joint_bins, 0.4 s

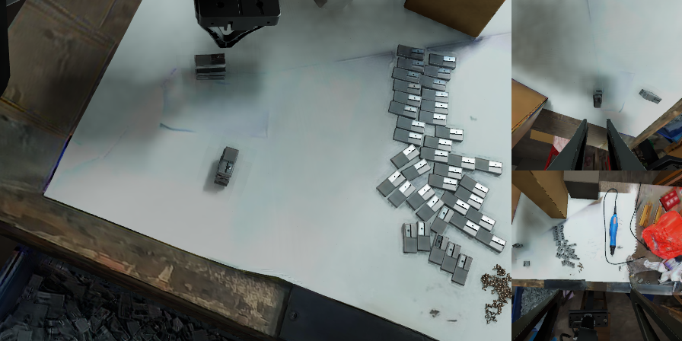R joints -12 77 98 -84 -5 -11, 274 -354 312, 46 -1 -89, -1 -100 1, 93. L joints -33 140 133 -83 1 34, 399 52 85, 0 -2 -100, -92 -39 0, 27. Camera 1 -1 699, 41 -2 -91, 29 -95 15

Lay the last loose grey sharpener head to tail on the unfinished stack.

128 128 128 128 128 128 255 128 110 100 135 128 129 75
